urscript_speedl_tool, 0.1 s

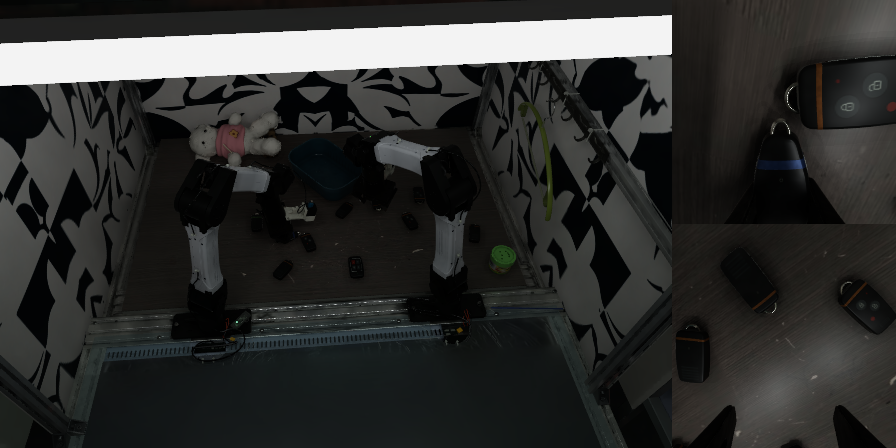R 111 1037 981, 11 98 16, 88 -2 -48, 66. L -155 1123 930, 16 99 3, 29 -1 -96, 31. Camera 1138, 0 75 66, 100 0 0

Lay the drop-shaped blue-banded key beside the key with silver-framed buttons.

speedl(in_tool([0.000, 0.000, 0.000, 0.00, 0.00, 0.00]), a=5) # right
rq_move(73) # right
speedl(in_tool([-0.013, 0.006, -0.027, -0.03, -0.03, -0.01]), a=5) # left
rq_move(255) # left
